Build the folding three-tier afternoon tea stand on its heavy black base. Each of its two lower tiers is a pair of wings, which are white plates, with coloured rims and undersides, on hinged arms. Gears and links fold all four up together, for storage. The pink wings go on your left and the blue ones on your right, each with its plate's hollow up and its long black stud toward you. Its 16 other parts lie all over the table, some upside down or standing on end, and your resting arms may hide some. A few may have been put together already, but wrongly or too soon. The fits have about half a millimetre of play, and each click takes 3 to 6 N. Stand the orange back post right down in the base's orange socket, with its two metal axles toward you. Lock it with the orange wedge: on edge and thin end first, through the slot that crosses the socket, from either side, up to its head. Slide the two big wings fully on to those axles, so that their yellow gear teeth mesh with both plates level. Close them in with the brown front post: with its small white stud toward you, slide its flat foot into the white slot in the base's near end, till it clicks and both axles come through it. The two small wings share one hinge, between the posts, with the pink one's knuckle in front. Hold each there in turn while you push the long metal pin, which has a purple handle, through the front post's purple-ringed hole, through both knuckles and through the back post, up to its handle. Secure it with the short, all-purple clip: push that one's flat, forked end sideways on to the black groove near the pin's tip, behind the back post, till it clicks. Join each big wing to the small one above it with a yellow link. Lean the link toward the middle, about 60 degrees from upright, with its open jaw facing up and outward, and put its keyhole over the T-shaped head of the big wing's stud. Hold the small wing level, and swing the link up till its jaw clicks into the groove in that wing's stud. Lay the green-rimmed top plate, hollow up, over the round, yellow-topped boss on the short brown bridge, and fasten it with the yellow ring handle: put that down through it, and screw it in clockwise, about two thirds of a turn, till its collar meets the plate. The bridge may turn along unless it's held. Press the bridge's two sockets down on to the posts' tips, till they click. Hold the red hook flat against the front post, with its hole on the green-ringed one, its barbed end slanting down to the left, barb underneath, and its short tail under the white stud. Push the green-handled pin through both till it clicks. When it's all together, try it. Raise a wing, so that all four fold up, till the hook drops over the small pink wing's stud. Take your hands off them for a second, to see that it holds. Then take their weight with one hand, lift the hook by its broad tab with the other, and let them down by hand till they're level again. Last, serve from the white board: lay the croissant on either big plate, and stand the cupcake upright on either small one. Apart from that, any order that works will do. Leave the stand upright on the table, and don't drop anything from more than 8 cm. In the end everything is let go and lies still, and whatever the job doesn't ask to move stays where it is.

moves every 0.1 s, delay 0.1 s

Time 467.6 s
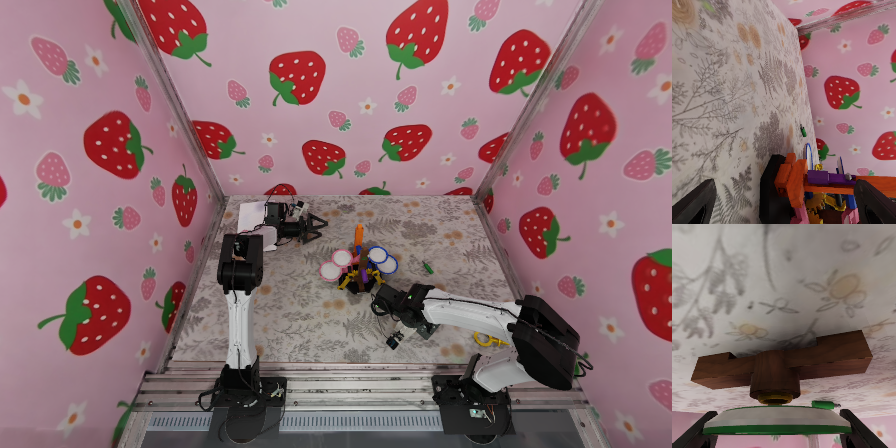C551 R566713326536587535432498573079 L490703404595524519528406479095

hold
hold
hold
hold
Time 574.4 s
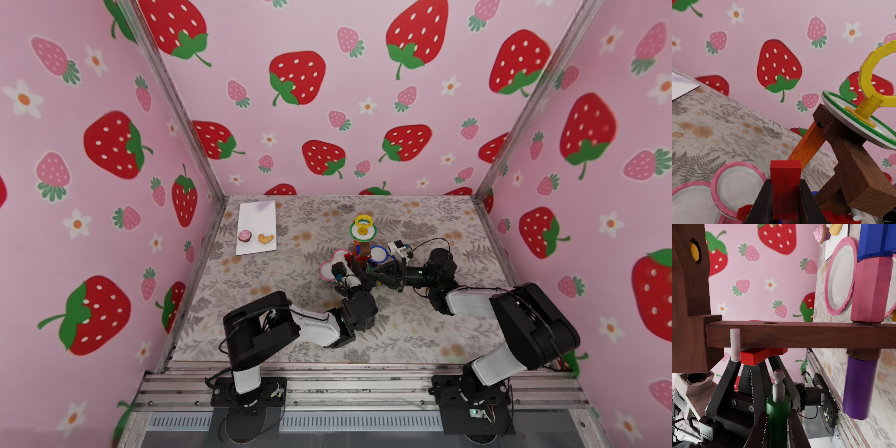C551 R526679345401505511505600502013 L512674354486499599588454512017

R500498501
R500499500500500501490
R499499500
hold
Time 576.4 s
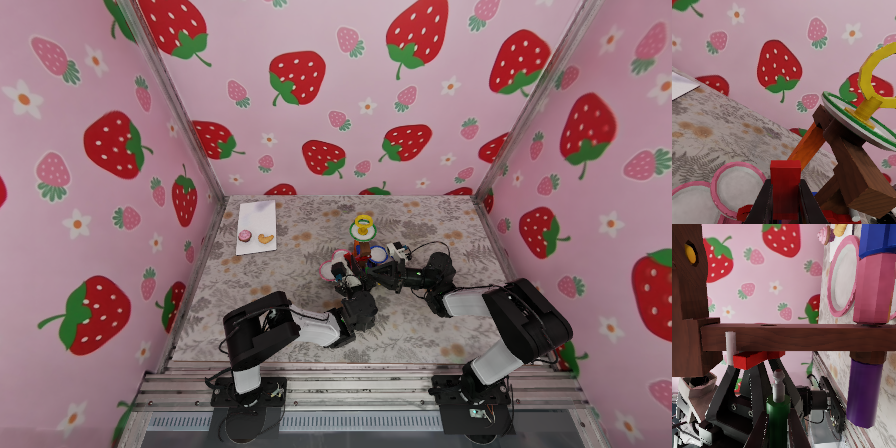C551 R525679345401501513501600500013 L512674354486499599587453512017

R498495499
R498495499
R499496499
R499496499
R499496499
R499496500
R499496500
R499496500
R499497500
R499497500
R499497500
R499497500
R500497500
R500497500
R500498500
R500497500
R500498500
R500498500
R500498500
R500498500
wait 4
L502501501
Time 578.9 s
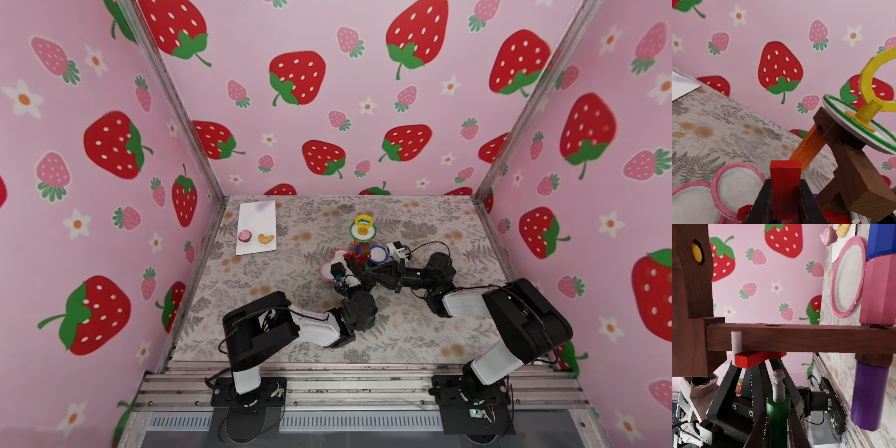C551 R525679345401501513501600501013 L512674354485499599587452513017

L503501502499501501490
L503501501
L504501501
L504502501
L504502501
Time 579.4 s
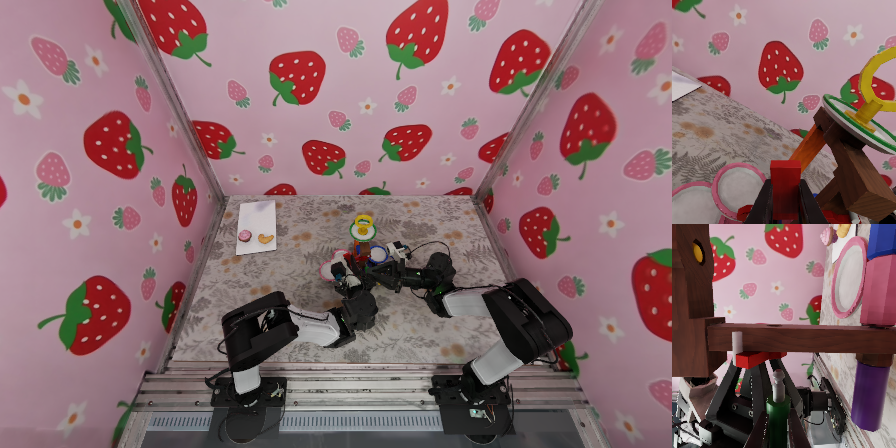C551 R525679345401501513501600501013 L512673354485499599587453513017

L503502501
L503502501
L503502501
L504502501
L504502501
L503502501
L504502501
L504502501
L504502501
L504502501
L505503501
L506503501
L506504501
L506504502
L505504502
L505504502
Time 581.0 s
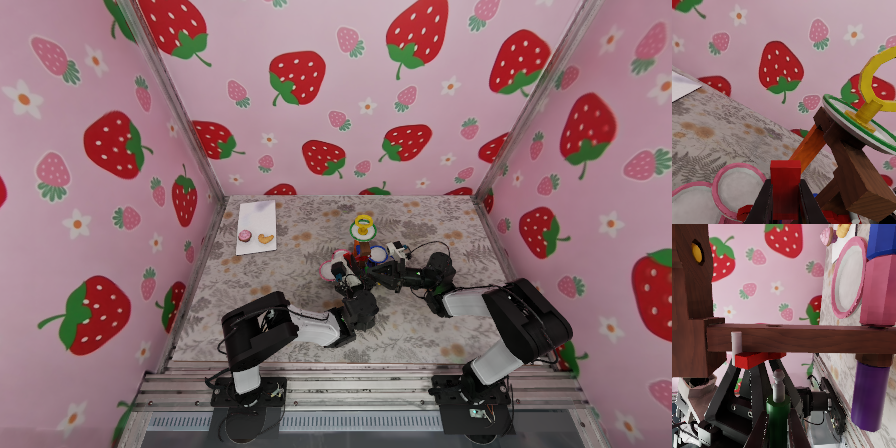C551 R525679345401501513501600501013 L512673354485500599587453513017

L506504502
L506504502
L506504502
L506504501
L505504502
L505504502
L505504502
L506504501
L506504501
L505504501
R500498502499500500490 L505504502
R500497503498499499490 L505504502
R500497503 L505504502
R501497503 L506504501
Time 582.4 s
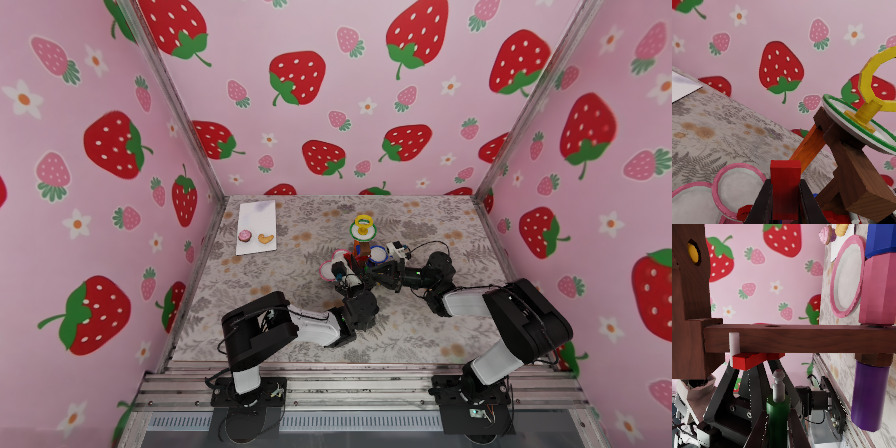C551 R525679345401502512501600499013 L512673354485500599587453513017

R501497503 L506504501
R501496503 L505504501
R501496503 L505504502
R501496503 L505504502
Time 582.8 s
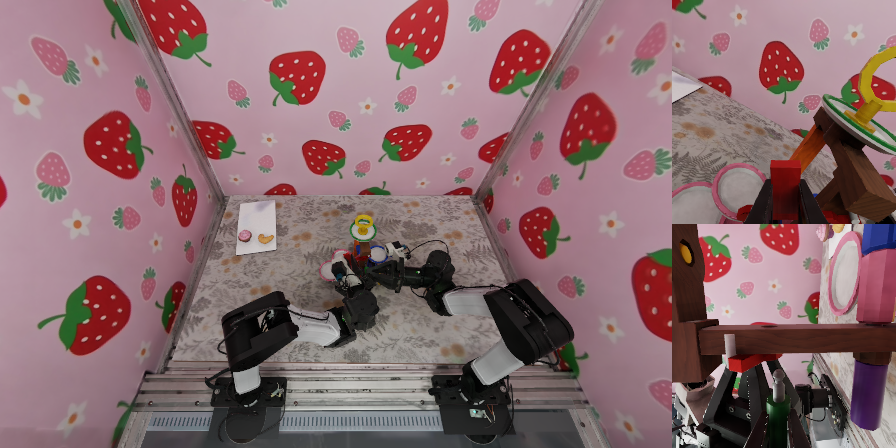C551 R525679345401502512502600498012 L512673354485500599587453513017

R501496503 L505504502
R501496503 L506505501
R501496503 L506504501
R501496503 L505504501
R501496503 L505505502
R501496503 L505505502
R501496503 L505504501
R501496504 L506504501
R501496504 L506505501
R501496504 L505505502
R501496504 L505505502
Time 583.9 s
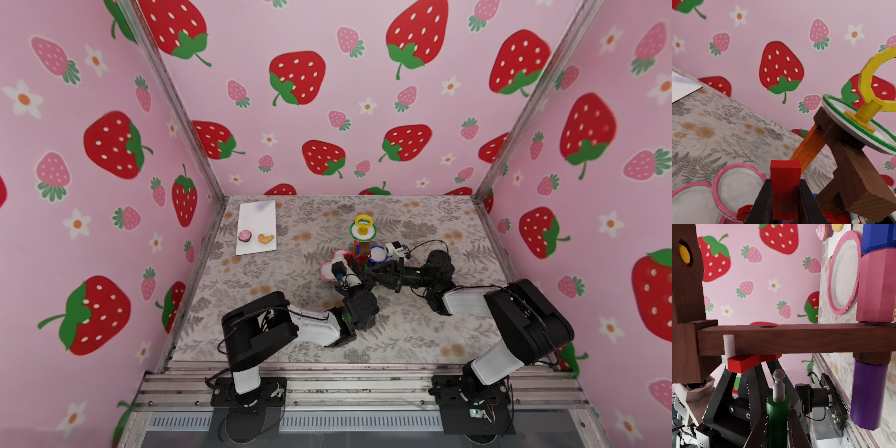C551 R525679345401503511502600497012 L512673354485500599587453514017

R501496504 L505505502
R501496504 L506504501
R501496504 L506505501
R501496504 L505505501
R501496504 L505505502
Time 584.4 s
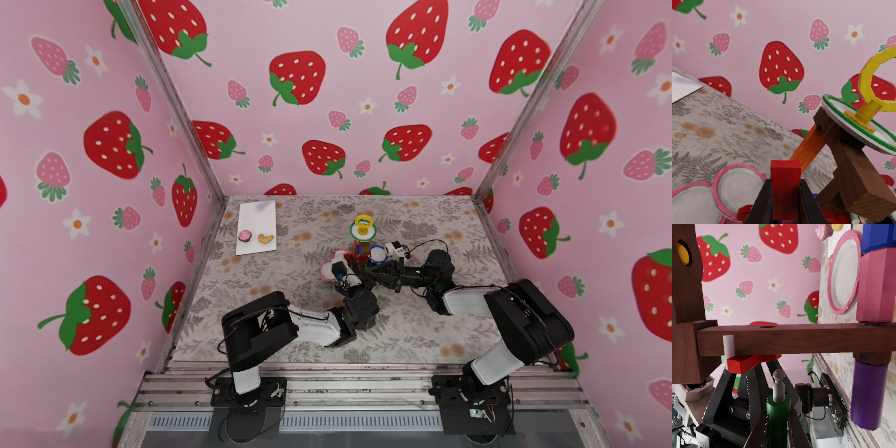C551 R525679346401503511502600497012 L512673354485500599587454514017

R501496504 L505505502
R501496504 L505505501
R501496504 L505505501
R501496503 L505505501
R500496503 L504505501
R500497502 L504505501
R500497502 L504505501
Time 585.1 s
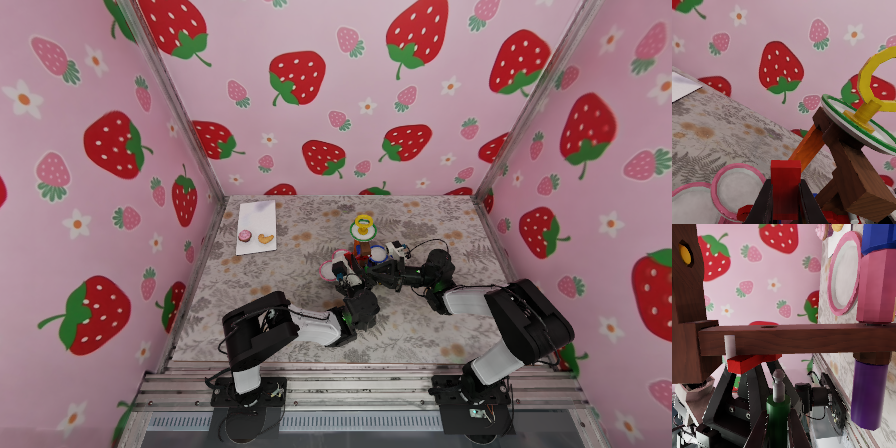C551 R525679346401503511502600497012 L512673355484500599587453514017

R500497502 L504505501
R500497502 L504505501
R499497501 L504505501
R499497501 L503504500
R499497501 L503504500
R499497501 L503505500
R499497501 L503505500
R499497501 L503505500
R500496503 L503505500
R501494505501499500490 L503505500
R501494504 L503505500
R501495504 L504505500
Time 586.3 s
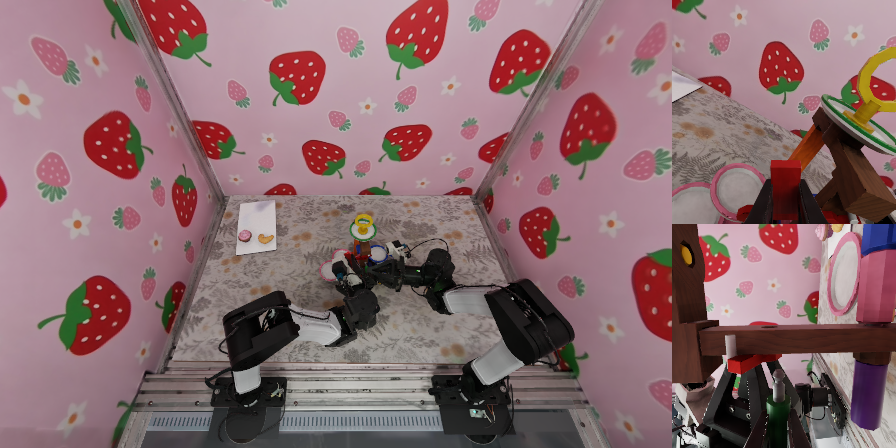C551 R525679346401503511503600497013 L512673355484500599587453514017

R502495502 L504505499
R502495502 L505505499
R502495502 L505505499
R502495502 L504505499
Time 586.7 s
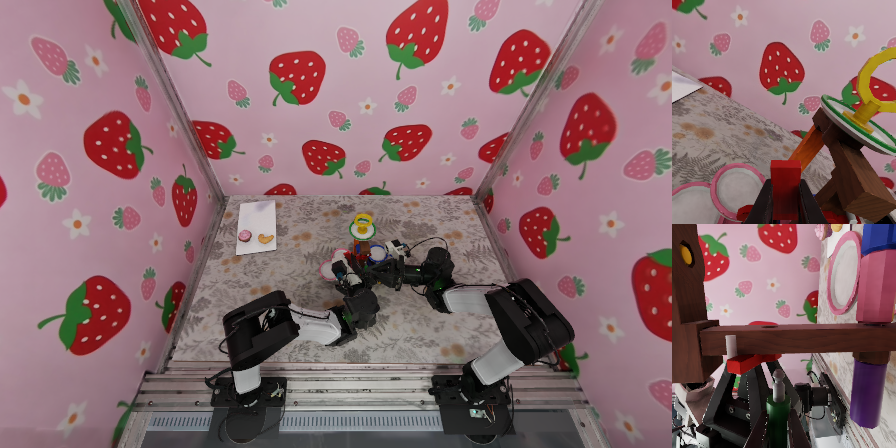C551 R525679346401503510503600497013 L512673355484500599587453514017

R502495502 L504505499
R501495502 L504505498
R501495502 L503505498
R501495501 L503505498
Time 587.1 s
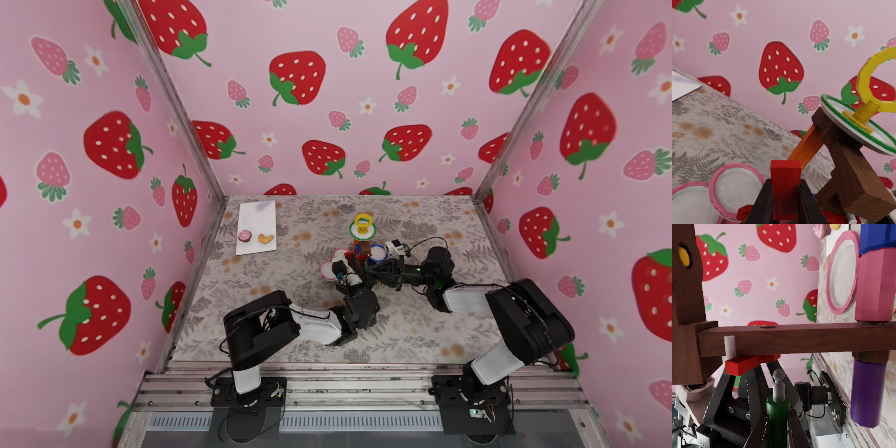C551 R525679346401504509503600496013 L512673355484500599587452514017

R500495501 L503505498
R500495501 L503505498
R500495502 L502505498499502502490
R500495501 L503505498499502502490
R500495501503501501490 L502505498499502502490
R500495501503501501490 L503504498499502502490
R500495501 L503504498499502502490
R500495501503501501490 L502504498499502502490
R499495503502502501490 L503504498499502502490
R498494504502502500490 L502504498499502503490
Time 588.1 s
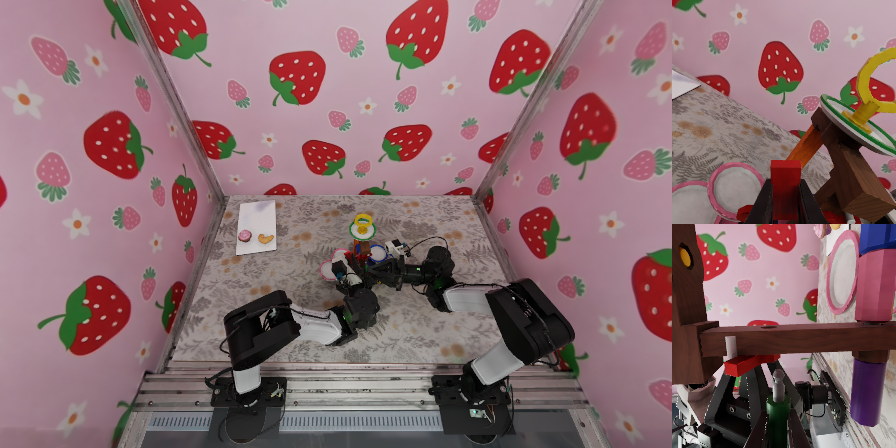C551 R525679347400504509503600496013 L513673355484499599586451513017

R498494506502502500490 L502504498499502503490
R499495507503502500490 L503504498499502503490
R499495506503503501490 L503504497499502503490
R499495506504503501490 L504504497499502503490
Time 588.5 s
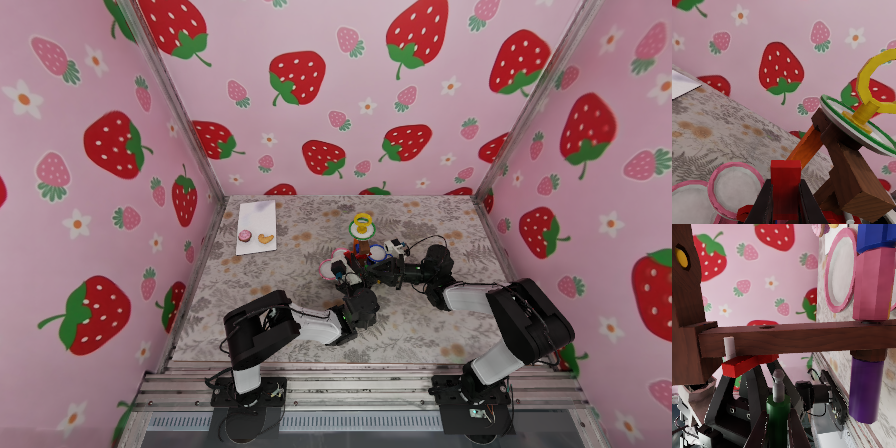C551 R525678347400504509504600495013 L512673356484499599586451514017

R499495506504503501490 L504505497499502503490
R499495506504503501490 L504505497499502503490
R499495506504503501490 L504504497499502503490
R499495506504503501490 L504504497499502503490
R499495507504503501490 L504504497499502503490
R499495508504503501490 L504504497499502503490
R499495510504503501490 L504504497499502503490
R498496513504503501490 L504505497499502503490
R498496514504503501490 L504505497499502503490
R499497515504503501490 L505505496498503503490
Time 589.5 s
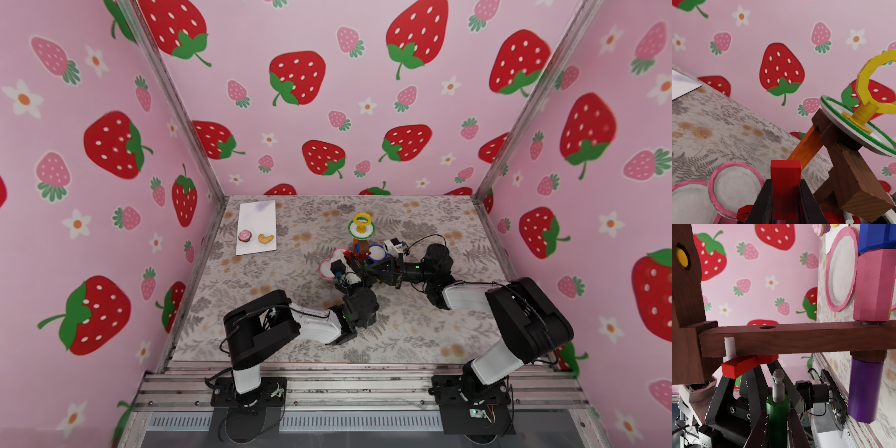C551 R524678348400504507504600495012 L512673356483499599586450514017

R500497514504504501490 L506505495498503504490
R500497512503505501490 L507506494498503504490
R500497511504505501490 L507505494498503505490
R500503506502504500490 L505506495498503505490
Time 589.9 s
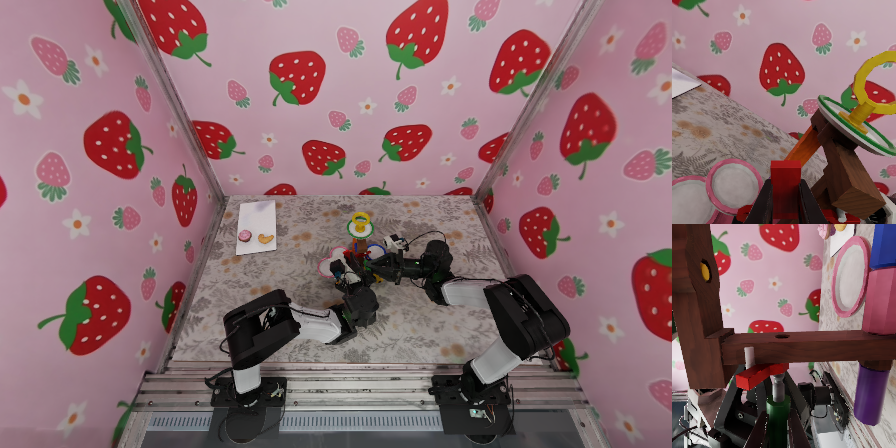C551 R524677350400503507503600496013 L512673356483499599585449514017

R499504506502504499490 L505506494498503505490
R499504506502504499490 L505506494498503505490
R499504506502504499490 L505506494498503505490
R500503506502504499490 L505506494498503505490
R499504506502504499490 L505506494498503505490
R499504506502504499490 L505506494498503505490
R500504506502504499490 L505506494498503505490
R499504506502504499490 L505506494498503505490
R500504506502504499490 L505506494498503505490
R499501502502503500490 L505505494498503505490
R499499499501501500490 L505506494498503505490
R500501496502502500490 L505506494498503505490
R500503494503504500490 L505506494498503505490
R501504493503504500490 L505506494498503505490
R501504493503504500490 L505506494498503505490
R501504493503504500490 L505506494498503505490
R501504493503504500490 L505506494498503505490
R501504493503504499490 L505506494498503505490
R501504493503504499490 L505506494498503505490
R501504493503504499490 L505505494498503505490
R501504493502504500490 L505505494498503505490
R501504493502504500490 L505506494498503505490
R501504493503504500490 L505506494498503505490
R501504493503504499490 L505506494498503505490
R501504493503504499490 L505506494498503505490
R501504493503504500490 L505506494498503505490
R500507493502504499490 L505506494498503505490
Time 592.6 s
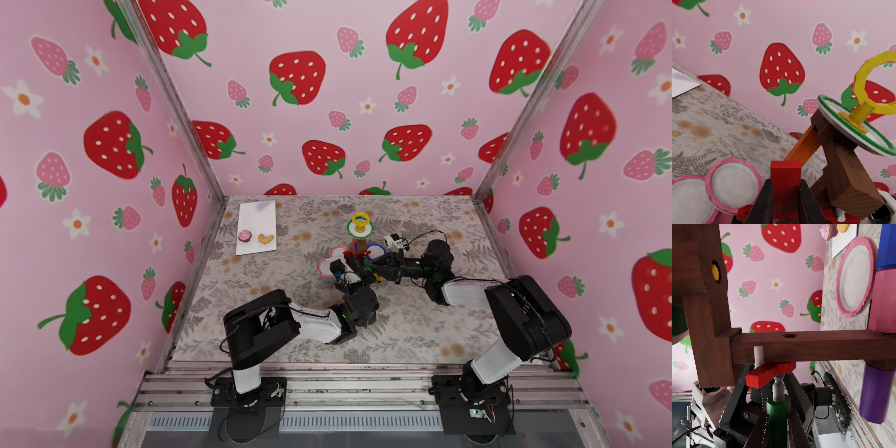C551 R524674350400501508501600499013 L512673356484500599585450514017

R501522494496503497490 L502503495499501504490
R503532494492501495490 L492495499501497499490
R504531494492501495490 L488492501502495497490
R503530494491500494490 L489492501502495497490
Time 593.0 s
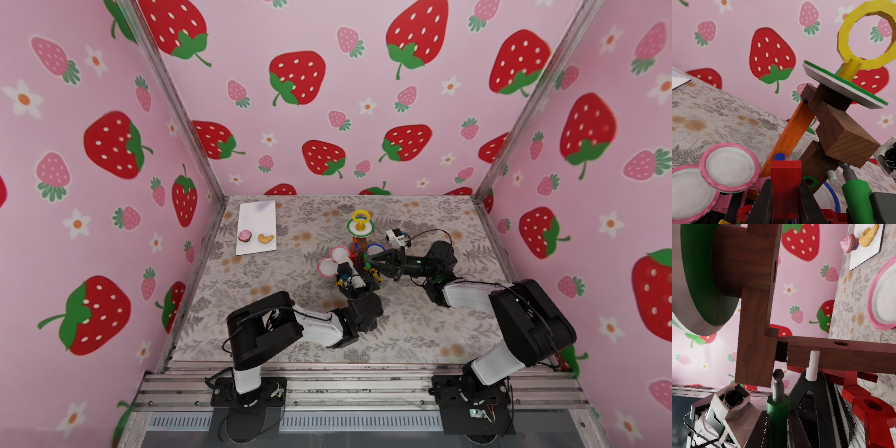C551 R524669350401497512498600507013 L516677354491502600590457509017

R502529494489499494490 L492491501502496496490
R501526494488498495490 L493491501502496496490
R500522495488498496490 L494492501501497497490
R500518496490498497490 L495493501501498497490
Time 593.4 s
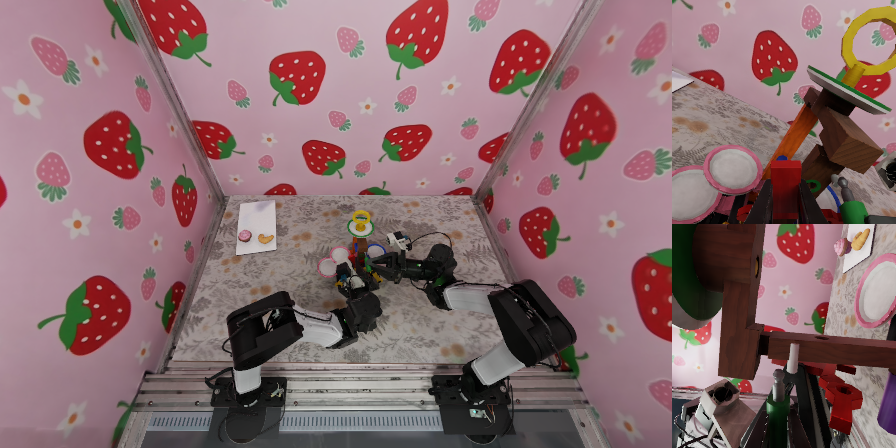C551 R524673349401499513500600507012 L515676354489501599589456510017

R499514497491498497490 L497495501
R499511498493498498490 L499498501
R499508499494498498490
R500506499496499499490 L502501500
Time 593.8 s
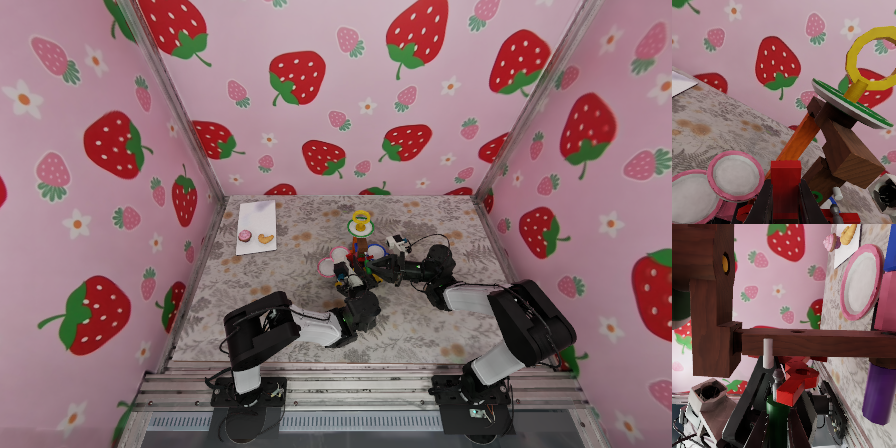C551 R525675349401502513502600502012 L514675354487500599588454512017

R500505499497499499490 L502500500
R499504499497499500490 L502500500
R499503499 L502499500
R500503499 L502499500
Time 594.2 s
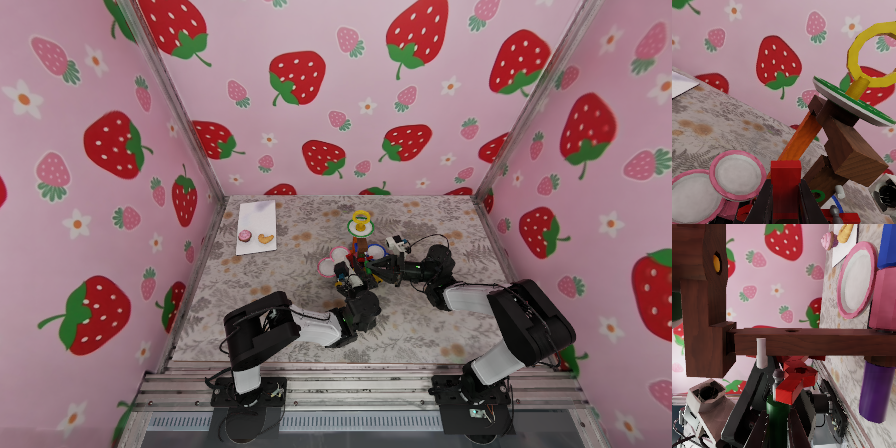C551 R525676349401502513502600501012 L514675354487501599589456512017

L502498500
L501498500
L501498500
L501498500
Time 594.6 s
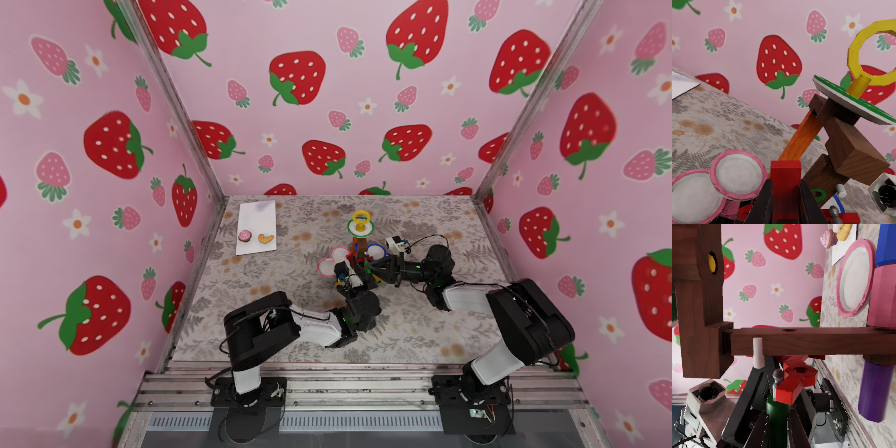C551 R524676349401502512502600500012 L514675354487501599589456512017

R497502499500501500490 L501498500
R495502499 L501498500
R493503499501503500490 L501498500
R491504499502504500490
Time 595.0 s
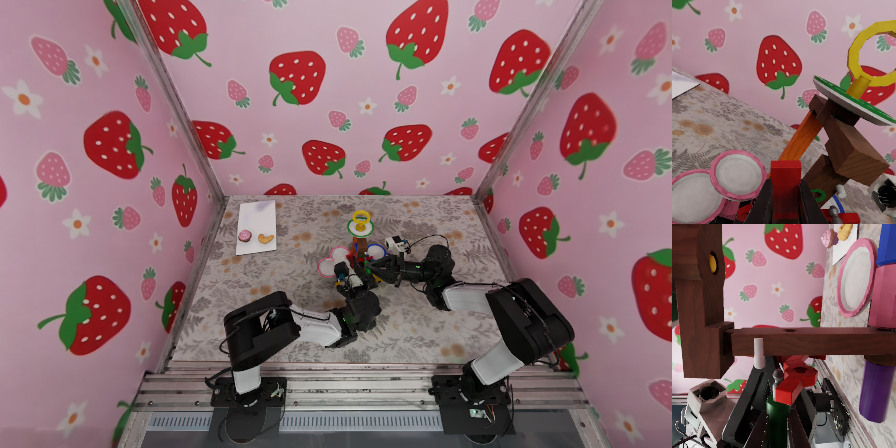C551 R524676349401502512502600500012 L513675354487501599589456512017

R492504499501504500490 L502498500
R494504498 L504499500
R495504497 L505499500
R495504496 L505499500
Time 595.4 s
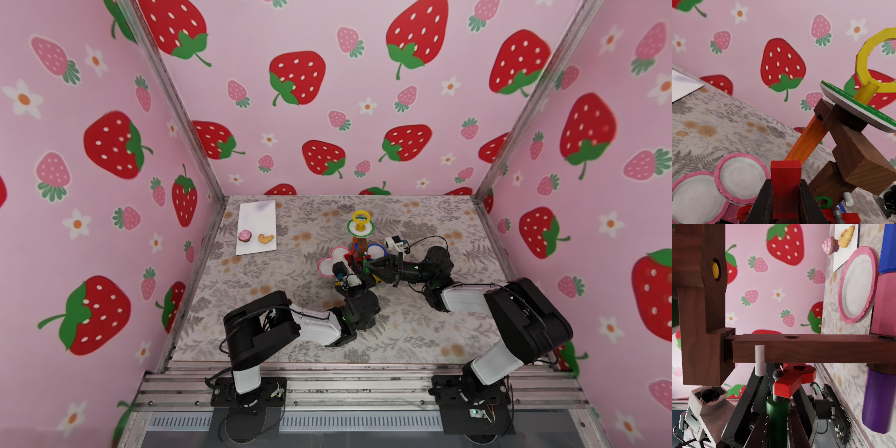C551 R524676349401501515501600500012 L512675355484501599588455514017

R495505496 L505499500
R495505496 L505499500
R496505496 L505499499
R496505496 L505499499
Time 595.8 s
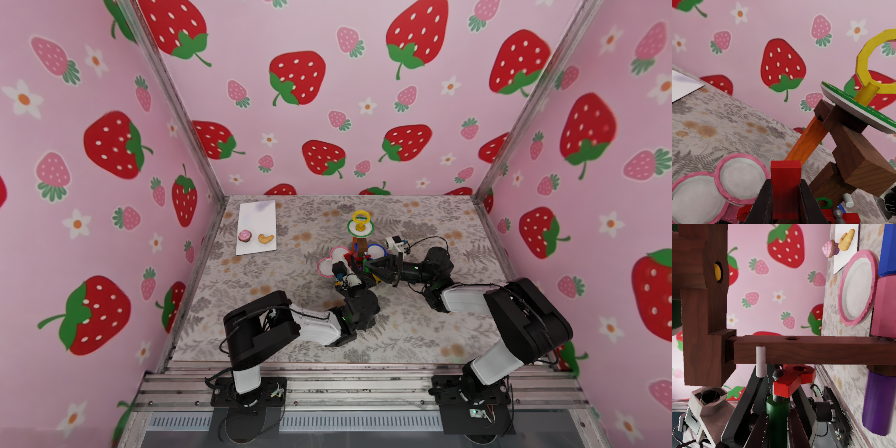C551 R523676350401501517501600501012 L512675355484501599588455514017

R496505496 L505499500
R496504496 L505499500
R496504496 L505499500
R496504495 L504499500
R496504495 L504499500
R495504495 L504499500
R495504495499497500490 L504499500
R495504495 L504499500
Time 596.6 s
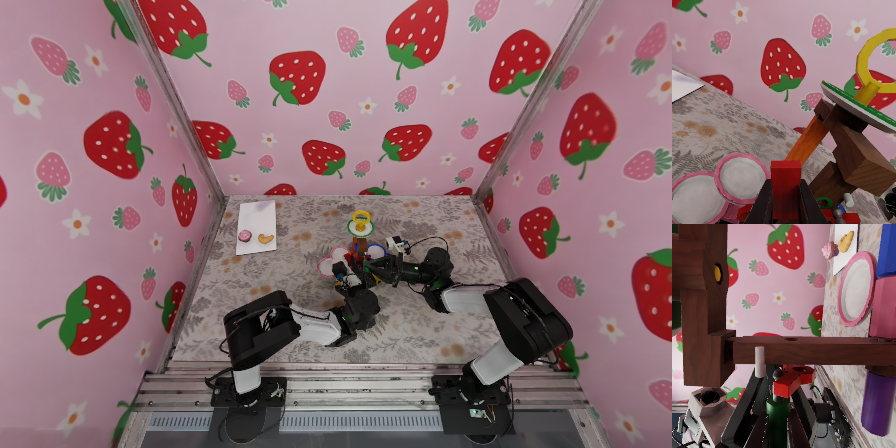C551 R523676350402501517501600501012 L512675355484501599588455514017

R495504495 L504499500
R495504494 L504499499
R495504494 L504498499
R495504494 L504498500
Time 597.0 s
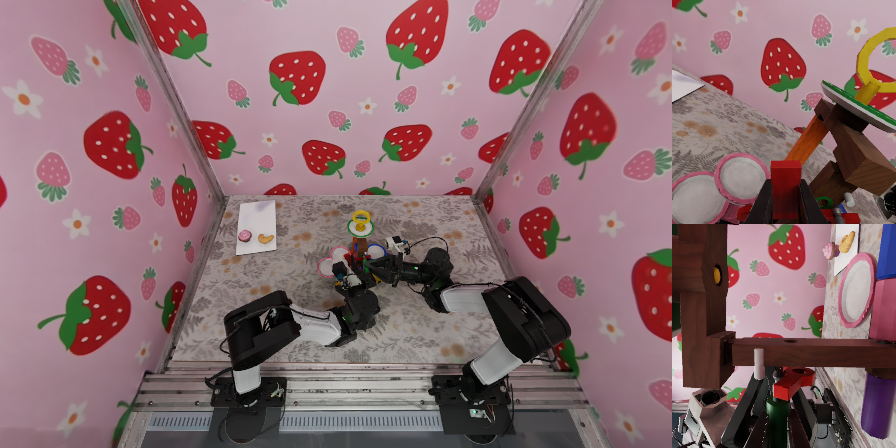C551 R523676350402500518500600501012 L512675355484501599588455514017

R495504494 L504498500
R495504494 L504498500
R495504494499497499490 L504498500
R495504494499497499490 L504498500
R495504494499497499490 L504498500
R495504494499497499490 L504498500
R495503494 L504498500
R495503494 L504498500
R495504494499497499490 L504498500
R495504494499497500490 L504498500
R495504494499497500490 L504498500
R495503494499497500490 L504498500
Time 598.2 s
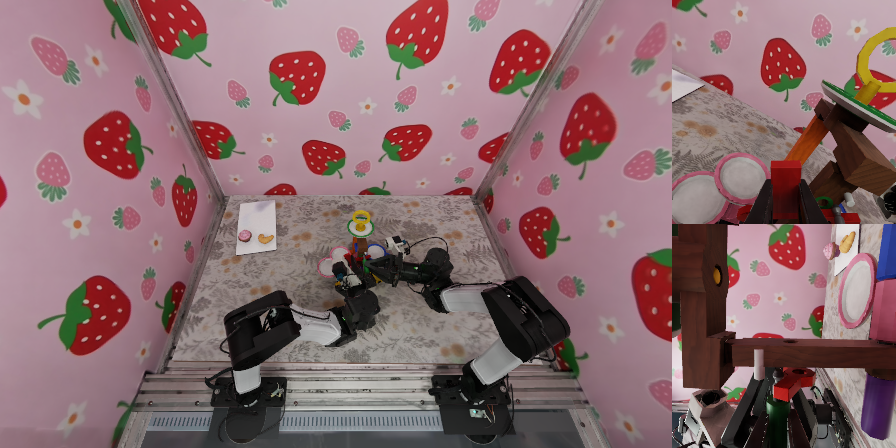C551 R523676350402500518500600501012 L512675355484501599588455514017

R495504494499497499490 L504498500
R495504494498497499490 L504498500
R496504494498497499490 L504498500
R496503494498497499490 L504498500
R495504494498497499490 L504498500
R495504493498497499490 L504498500
R495504494498497499490 L504498500
R496504494498497499490 L504498499
R495504494498497499490 L504498499
R495504494498497499490 L504498500
R495504493499497499490 L504498500
R495504495498497499490 L503498500
R495504496498497500490 L503498500
R495504497498497500490 L503498500
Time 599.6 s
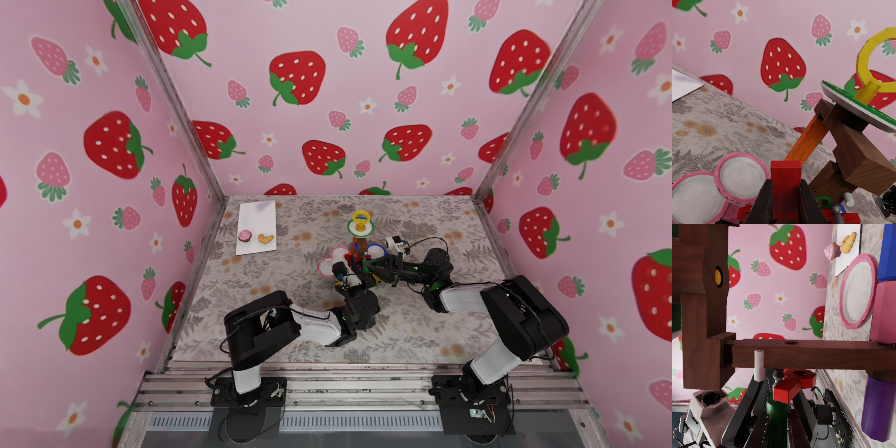C551 R523676350402499518499600501012 L512675355484501599588455514017

R496504498498497500490 L503498500
R496504497498497499490 L503498500
R496504497498497499490 L503498500
R496504497498497499490 L503498500
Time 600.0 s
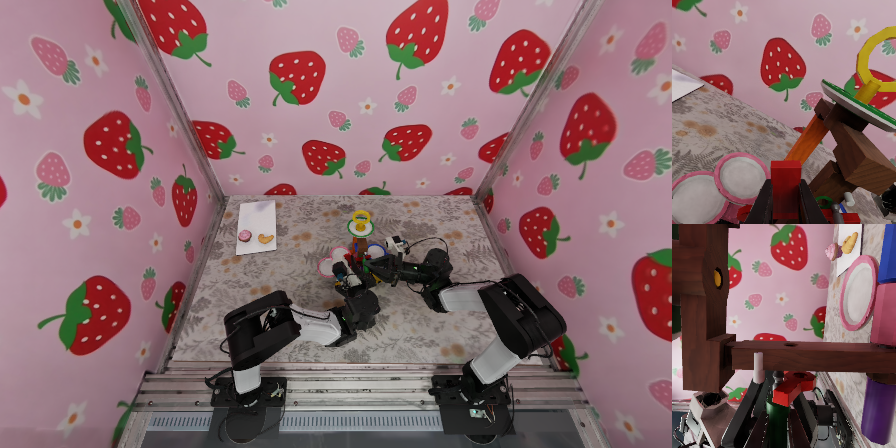C551 R523676351402498518499600502012 L512675355484501599588455514017

R496504497498497499490 L503498500
R496504498498497499490 L503498499
R496504499498497499490 L503498500
R495504501498497499490 L503498500
R495503504498497499490 L503498500
R495503506498498499490 L503498499
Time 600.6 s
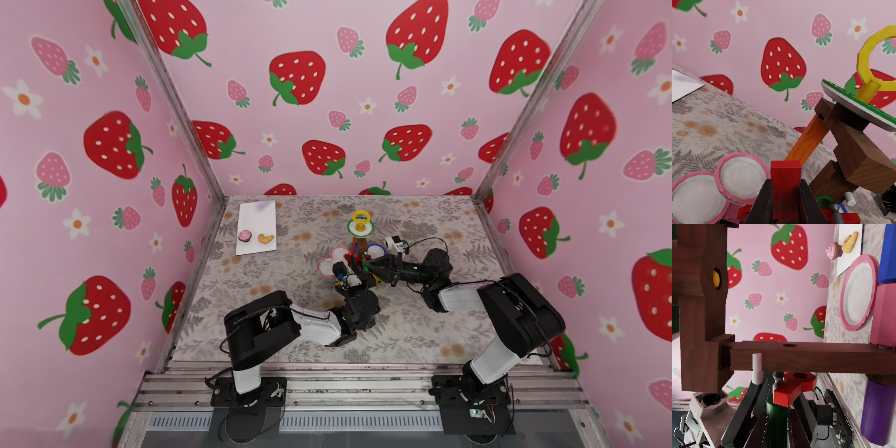C551 R523676351401498517498600502012 L512675355484501599588455515017

R496503507498498499490 L504497499
R497503507 L505498498
R497503506 L505498498
R497503505 L505497498
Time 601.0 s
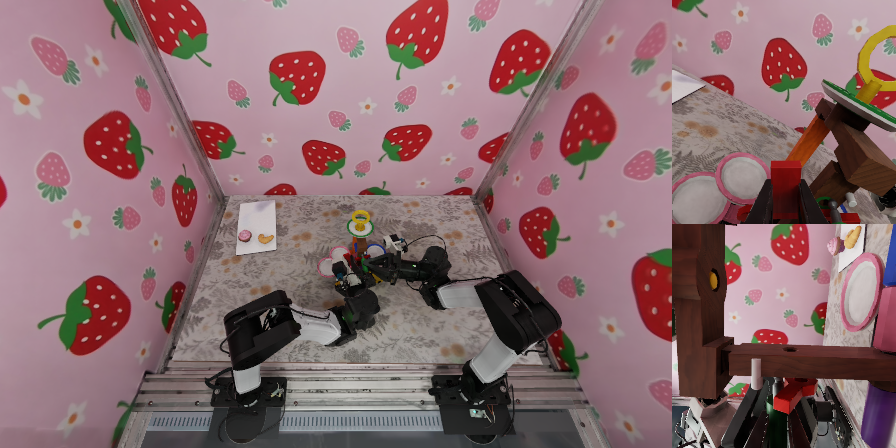C551 R522676351401498514498600502012 L512675355484501599588455515017

R497503505 L504497498
R497503505 L504497498
R498503505 L505497498
R497503505 L505497498
R497503505 L504497498
R497503505 L504497499
R497503505 L504497499
R497503505 L504497498
R497503505 L504497498
R498503505 L504497498
R498501501499501499490 L504497498
R499499498500500500490 L504497498
R499498496 L504497499
R499500494 L504497498
R499501491499501499490 L504497499
R499502490 L504497498
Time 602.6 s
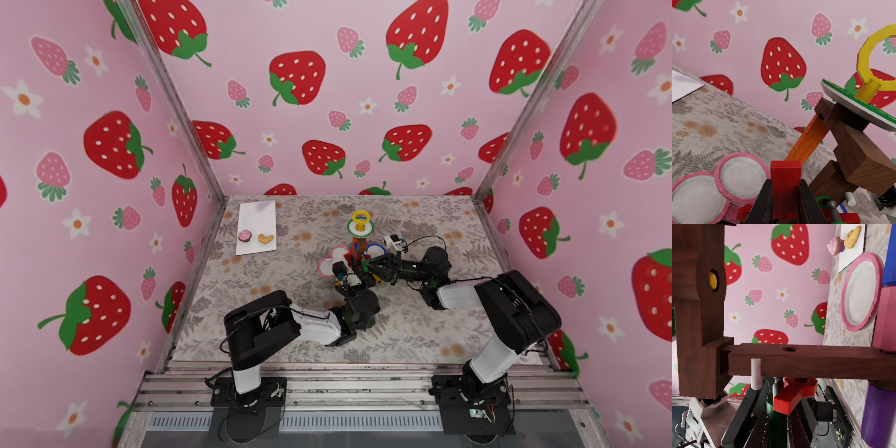C551 R523676351401498515498600502012 L512675355485501599588455514017

R497503488498500498490 L503497499
R496503490498499498490 L501497499
R495503490498498498490 L500497500
R495504490498497498490 L500497500
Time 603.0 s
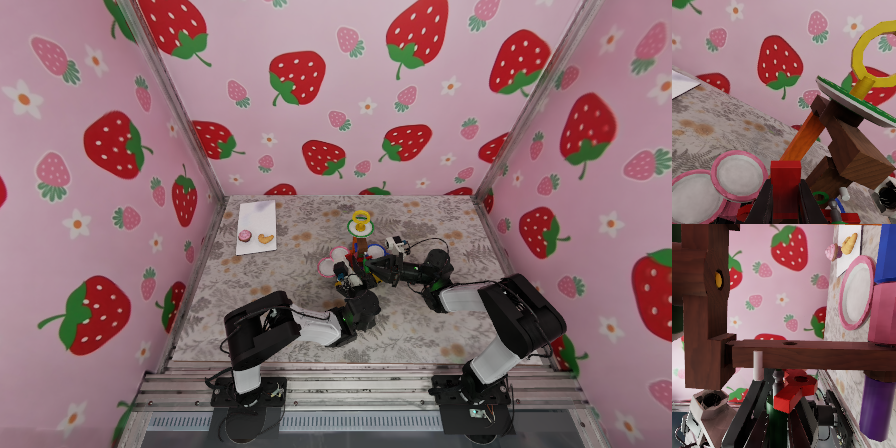C551 R524676351402498518498600501012 L513675355486501599589455513017

R495503490498497498490 L500497500
R495503490499497498490 L500497500
R495504490499496499490 L499497500
R494504490499496499490 L499497500
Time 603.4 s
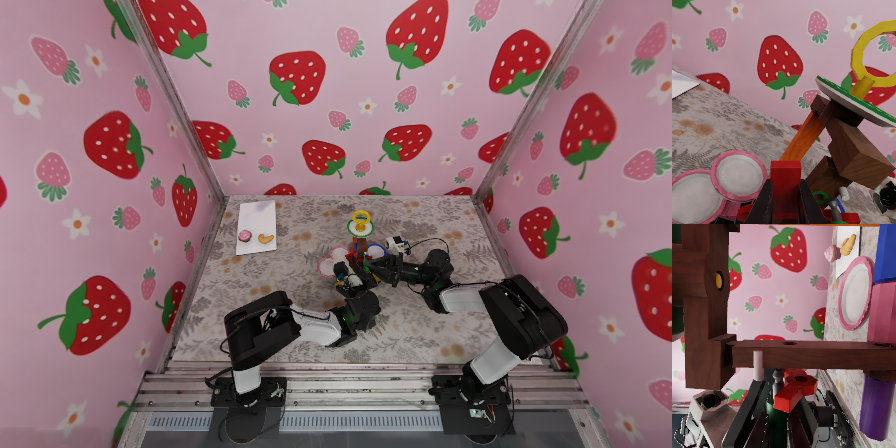C551 R524676351402499519499600501012 L513676355486501599589455513017

R494504490499496499490 L499497500
R494503490499496499490 L499497500
R494504490499496499490 L499497500
R494503490499496499490 L499497500
R494503490499496499490 L499497500
R494504490499496499490 L499497500
R497501493500498499490 L499497500
R499499496501500500490 L499497500
R499498493 L499497500
R500498490 L499497500
R499498489 L499497500
R498498489 L497497500
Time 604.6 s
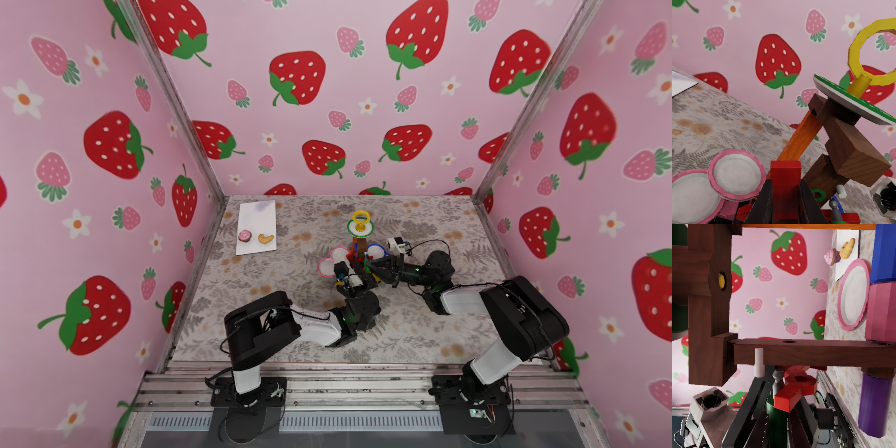C551 R524676350402498521498600501012 L514676355488501599589455511017

R497498490 L496497501
R497498491501497500490 L496498501
R496498491501497500490 L496498501
R496498491501497500490 L496498501
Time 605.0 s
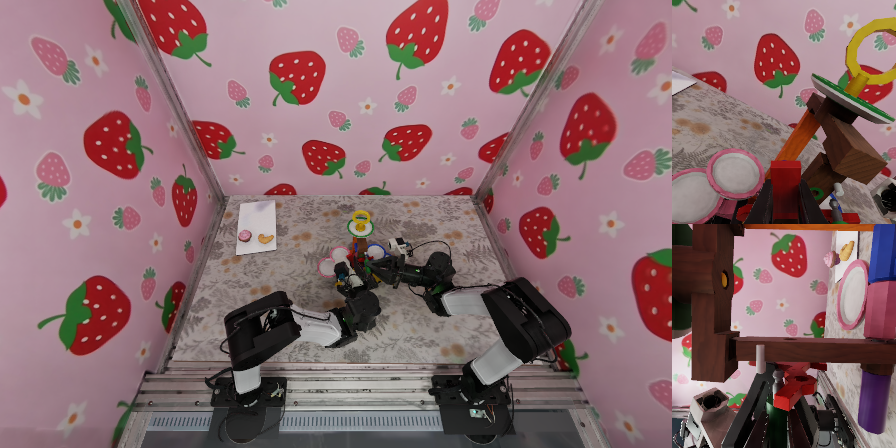C551 R525676350403498522498600501012 L514675355488501599589455511017

R496499491501496500490 L496498501
R496499491500496500490 L497498501
R496499491500496500490 L497499501
R497499491500496499490 L497499501
